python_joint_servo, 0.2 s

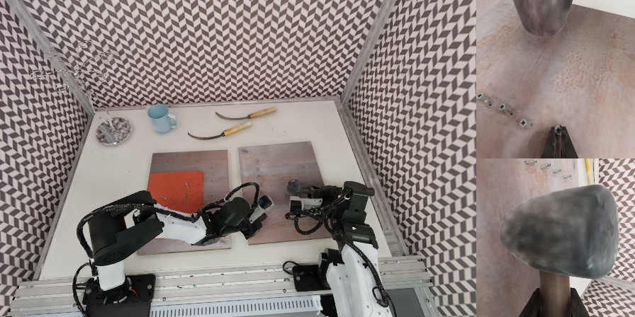R joints -14 34 15 -20 -26 -96, 240 -289 113, 78 25 -57, 60 -4 80, 24. L joints -67 112 49 28 0 -1, 190 -135 39, 32 -75 -58, -91 -40 2, 5. Camera -97 -43 847, 54 -2 -84, -5 -100 -1
right.servo_j([-0.248, 0.588, 0.264, -0.344, -0.451, -1.681])
right.gripper.move(0.024)
left.servo_j([-1.168, 1.956, 0.849, 0.496, -0.004, -0.010])
left.gripper.move(0.005)

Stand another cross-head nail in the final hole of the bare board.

right.gripper.move(0.000)
left.servo_j([-1.168, 1.957, 0.849, 0.487, -0.006, -0.007])
left.gripper.move(0.016)
